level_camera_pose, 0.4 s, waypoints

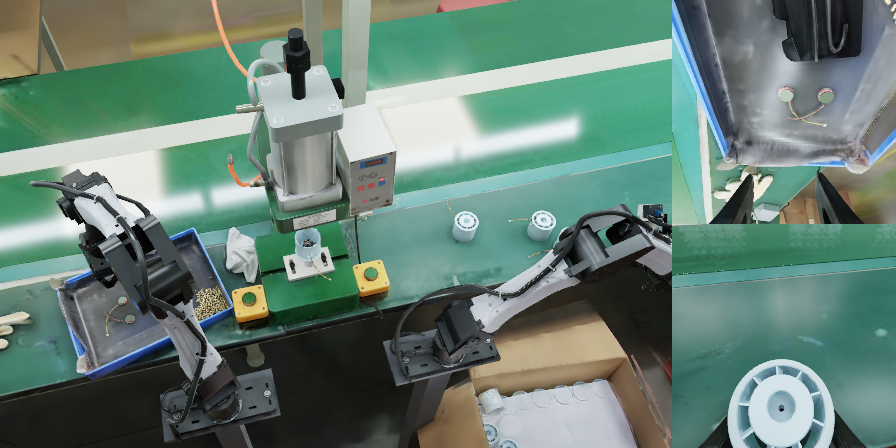R 667 1178 802, -5 47 88, 100 0 6, 51. L -470 1094 648, -20 97 -14, 53 -1 -85, 42. Camera 1215, 0 82 58, 100 0 0
R667795450495547588600500506051 L383773412480597486553499415042

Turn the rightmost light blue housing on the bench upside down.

R667796451493543590600502507010 L383773412479597487553500415042
